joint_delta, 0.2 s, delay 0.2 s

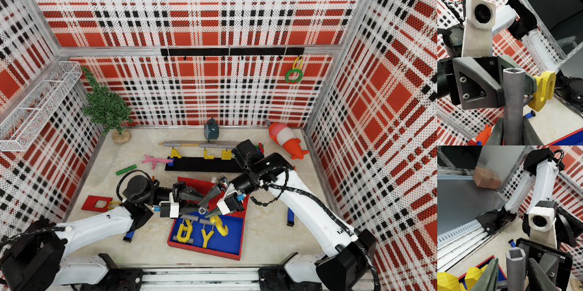R joints 33 78 79 -71 -73 -102, 124 -30 327, -43 86 -29, 67 52 54, 31. L joints -41 77 34 56 62 31, 153 -21 293, -22 -97 11, -73 9 -68, 18. Camera -124 -61 882, 65 -1 -76, -1 -100 0

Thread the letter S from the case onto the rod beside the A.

R500496503508500500501 L529444448500526495495
